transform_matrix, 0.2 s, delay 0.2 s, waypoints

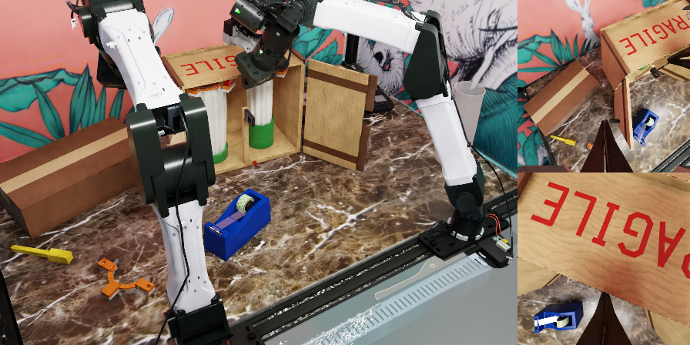R 411 -18 235, 52 14 -84, 25 -97 0, 0. L 388 219 315, 54 -33 -78, -54 -84 -1, 0. Camera -474 480 797, 67 -40 -62, -51 -86 0
right matrix: 0.817 0.248 0.520 0.411 0.207 -0.969 0.137 -0.018 0.538 -0.005 -0.843 0.235; gripper: 0.000
left matrix: 0.648 -0.542 0.536 0.388 -0.427 -0.840 -0.333 0.219 0.631 -0.013 -0.776 0.315; gripper: 0.000

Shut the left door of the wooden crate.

right matrix: 0.792 0.211 0.573 0.392 0.169 -0.977 0.126 -0.022 0.587 -0.003 -0.810 0.249
left matrix: 0.671 -0.541 0.506 0.384 -0.430 -0.841 -0.329 0.219 0.604 0.004 -0.797 0.307
